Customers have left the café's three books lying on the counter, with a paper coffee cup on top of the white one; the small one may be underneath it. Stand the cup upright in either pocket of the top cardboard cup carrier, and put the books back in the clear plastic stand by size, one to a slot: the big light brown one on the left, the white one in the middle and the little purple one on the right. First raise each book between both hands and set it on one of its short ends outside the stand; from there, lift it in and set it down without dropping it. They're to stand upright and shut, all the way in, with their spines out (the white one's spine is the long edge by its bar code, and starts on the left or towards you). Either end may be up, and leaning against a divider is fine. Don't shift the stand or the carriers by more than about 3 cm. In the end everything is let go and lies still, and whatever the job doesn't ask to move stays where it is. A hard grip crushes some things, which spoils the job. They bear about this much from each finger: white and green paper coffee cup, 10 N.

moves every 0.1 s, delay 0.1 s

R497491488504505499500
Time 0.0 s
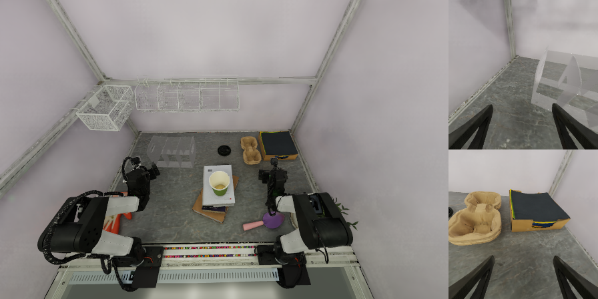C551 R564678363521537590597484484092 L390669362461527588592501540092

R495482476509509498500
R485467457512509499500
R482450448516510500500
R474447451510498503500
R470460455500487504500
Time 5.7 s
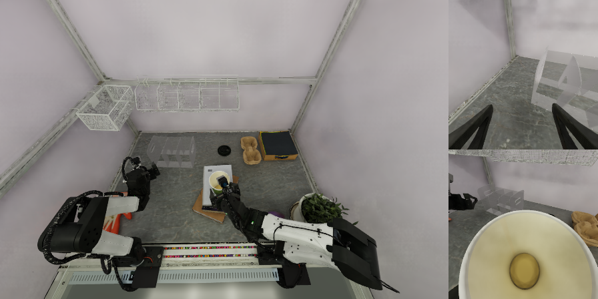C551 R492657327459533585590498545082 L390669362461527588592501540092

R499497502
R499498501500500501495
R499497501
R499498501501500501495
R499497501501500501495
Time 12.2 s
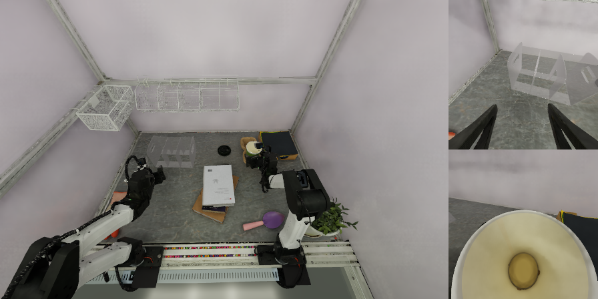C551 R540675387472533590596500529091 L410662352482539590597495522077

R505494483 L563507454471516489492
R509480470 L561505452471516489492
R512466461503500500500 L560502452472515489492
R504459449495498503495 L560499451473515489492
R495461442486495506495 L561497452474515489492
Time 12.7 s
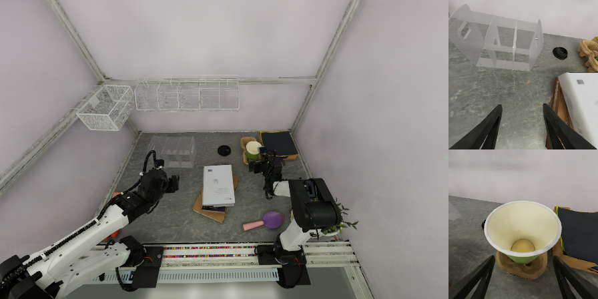C551 R543671377473534590596501528090 L438660338512564576599484498062

R480472437473491510492 L560499453474515489492
R472490433461489513492 L559500454475514489492
R465506431451488515492 L545515464480510492492
R462513427447487516492 L532529474485506494492
R460519419445486516492 L515526486491502496492
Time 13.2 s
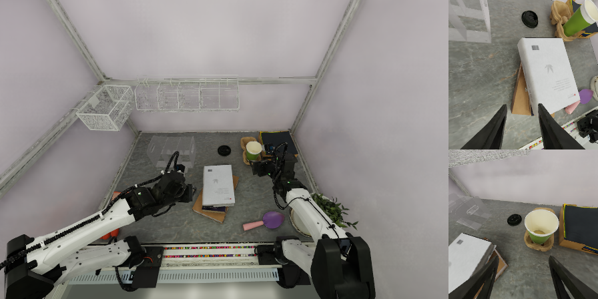C551 R537653358460548578592518536077 L462660323534578552594469484047

R461519415446487516492 L507516493495500497492
R461518414447487516492 L505502498498500497492
R461516414449487517492 L505497500500500497492
R467528429458490514492 L503498499500500498492
R473541444466492511492 L502499499500500499492
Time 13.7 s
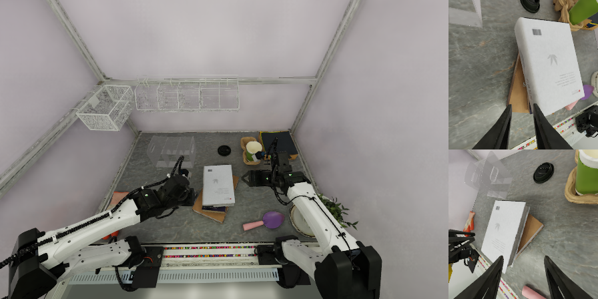C551 R524658334439571536579552531062 L464666320536581547593467486032

R483534461477496507492 L502499499499500499492
R490521474484498504492 L501499499499501500492
R493502487493499503492 L500500499500501500492
R494498491496498503492 L500499499500500500492
R495498491496498502492 L500499500500500500492
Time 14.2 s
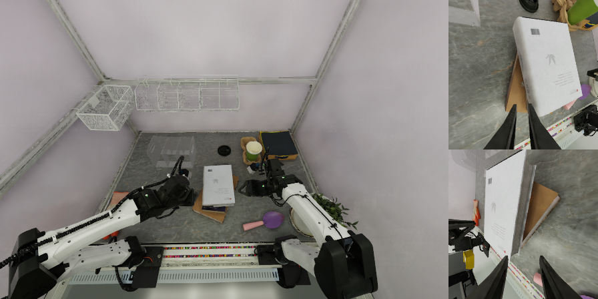C551 R520667324434573518575562521047 L464666320537580547593466486017

R495498490496498502492 L500499500500500500493
R496499491496499502492 L500499500500500501495
R498499492496499501492 L500499500500500500495
R499500494497500500492 L500499500500500500495
R500500496498500500492
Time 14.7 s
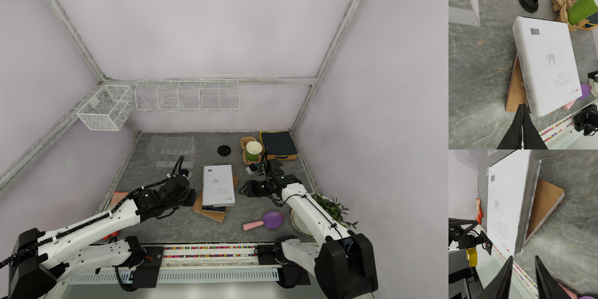C551 R518667323433572516574564520033 L464666320537580547593466486001

R500499498499500500492
R501499500500500500492
R501499501501500500492
R501498502501500500492 L499499500500500500506
R501498502501500500492
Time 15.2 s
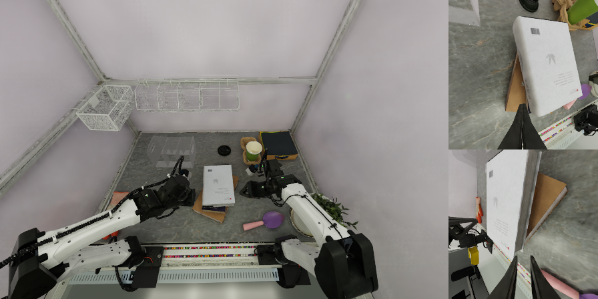C551 R518667322433573514574565519018 L464666320537580546593466486000

R501498502501500500493
R500498502501500500494
R500498502501500500495
R500499501501500500495
R500499501501500500495
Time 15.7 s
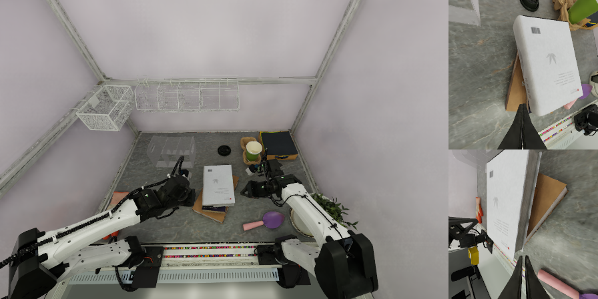C551 R518667322433573514574565519003 L464666320537581546593466486000

hold
hold
hold
R495513501 L506510500
R490525502501499500506 L511522499
R488533501 L513530500
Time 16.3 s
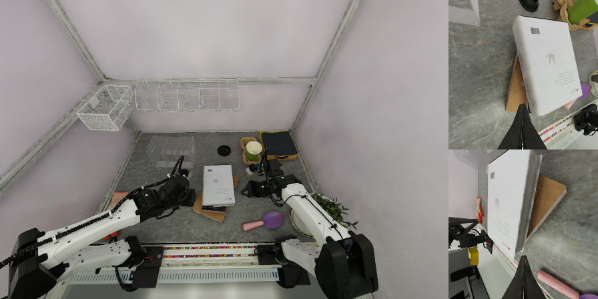C551 R518667322432572515573565520000 L465666320538580546593465485000

R488536501 L512537500
R491529504 L507532502
R494523506501503499500 L505524503502498501500
R495516506501503498500 L504516504502497501500
R495513504500503498500 L504512503502498501500
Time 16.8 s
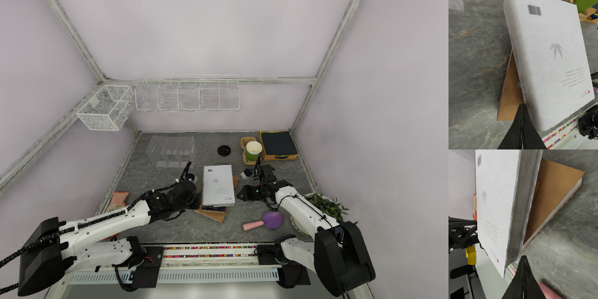C551 R513676321431571513572566522000 L470674319539581545592465484000

R492510503500503498500 L505510502501498502500
R491510501499503498500 L506508502501498502500
R489511500499503497500 L507507503501498502500
R488512500498503497500 L510504503
R490511501499503498500 L514498504503500497500
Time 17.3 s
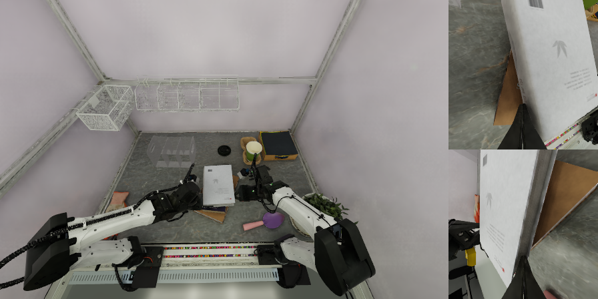C551 R509676322431571514572566523000 L471677319536582545593467486000

R492508502 L518493504503501495500
R489503501502500502500 L526485505505502490500
R486500501504498504500 L533478506506504486500
R481496499505495508500 L544467506508506480500
R476491497506492511500 L555457507509509474500
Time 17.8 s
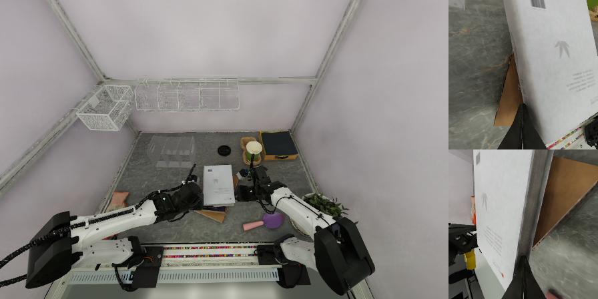C551 R508677322433572514574565520000 L471677319534582547594469487000

R471486496506490514500 L566445506511512468500
R466481494506487517500 L576434505512514463500
R465476495507487517500 L576429506512514462500
R465470497508487518500 L576423507513514462500
R463458497510487519500 L576412505514514460500
R462446497513486521500 L576401504516514458500
R463441492513486521500 L576398498515513458500
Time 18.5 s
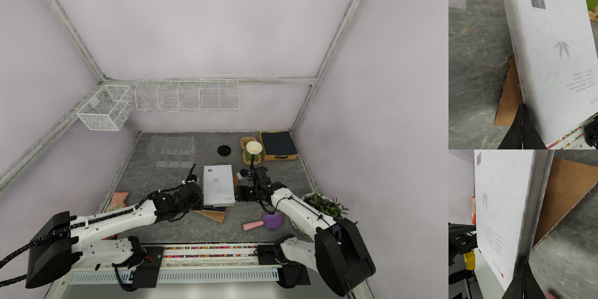C551 R508676322432572515573565520000 L471677320533582547594469487000

R463439487512486521500 L576397493515513458500
R464442481510486520500 L575400487513514458500
R465445476508485519500 L575404484512514459500
R465444475508485519500 L574403483511513459500
R466442475507485519500 L574402484510513459500
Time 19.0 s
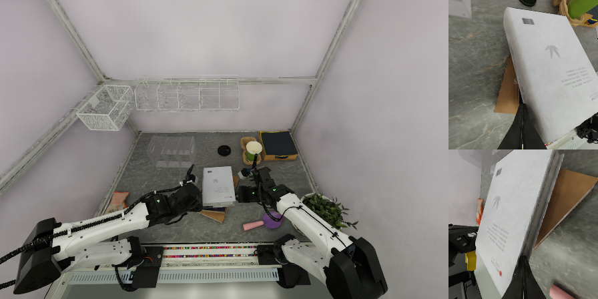C551 R508669318432570520573565522000 L471669316534580549594468487000

R466437477507485519500 L572398486509512458500
R466432478507485519500 L571394488509511458500
R468428481507486518500 L567392493509510460500
R470427484506486517500 L564392497509510462500
R472432491503487515500 L559401504508509466500
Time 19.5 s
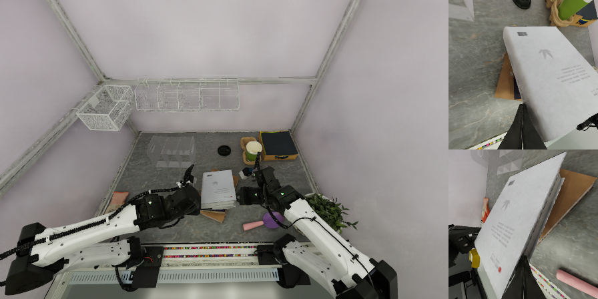C551 R508657314432570521573564523000 L471658310535581548594468486000

R473439494501487514500 L554413509506508470500
R474446498499487513500 L549424514505508474500
R476450502499488513500 L545435519504508478500
R478454510499489512500 L540444528504508481500
R479458516499489511500 L535452534505508484500
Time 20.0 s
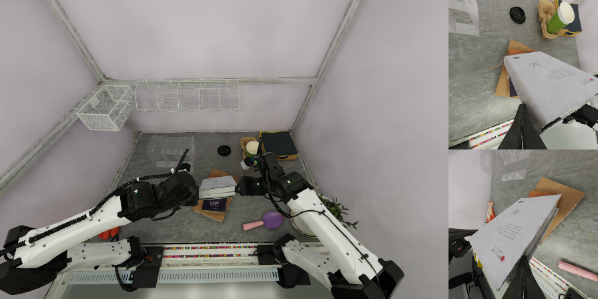C551 R509643317434572521575563520000 L472642314536580548593466488000

R479464524499489510500 L529461541505508487500
R481470529499490509500 L524468544505508490500
R480475529500490510500 L525474544505508490500
R481478528501491510500 L526478541505509490500
R481482525501491510500 L527482536504510490500
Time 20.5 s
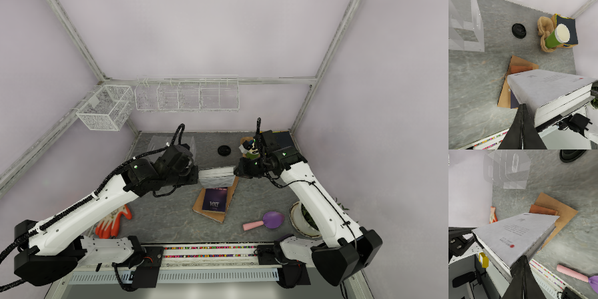C551 R508635331435573518576563518000 L470634329535580548593465490000

R482484523501491510500 L527484533504510490500
R482486516502492510500 L528486525504510489500
R482488510502492509500 L529486518505510489500
R483488504502492509500 L529487512505510489500
R483488504502493509500 L529487512505509489500
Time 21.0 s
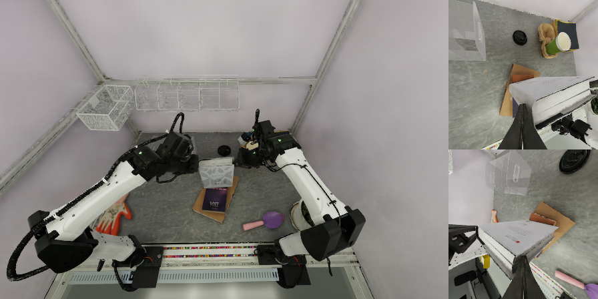C551 R507634340434573517575563519000 L470633339535581547593466489000

R483488502502493509500 L529487510505508489500
R483489500502493509500 L529487509504508489500
R483489499502493509500 L529487508504508489500
R483488499502493509500 L529487508504508489500
R483488499502493509500 L529487507505507489500
